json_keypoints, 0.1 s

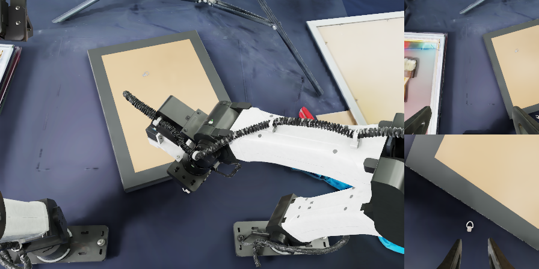R 129 -31 66, 9 17 -98, 79 -61 -3, 32. L 277 276 319, 49 0 -87, 1 -100 0, 94. Camera -122 1 721, 46 -9 -88, -4 -100 8
{"right": {"points": [117.5, -51.6, 183.8, 108.1, -15.1, 66.9, 149.2, -47.2, 65.2]}, "left": {"points": [218.7, 275.4, 423.4, 277.6, 218.8, 318.7, 276.9, 332.8, 318.6]}}

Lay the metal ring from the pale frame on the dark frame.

{"right": {"points": [110.3, -48.7, 172.3, 113.6, -13.6, 54.6, 144.1, -57.0, 54.5]}, "left": {"points": [218.6, 275.4, 423.5, 277.5, 218.7, 318.8, 276.8, 332.7, 318.7]}}
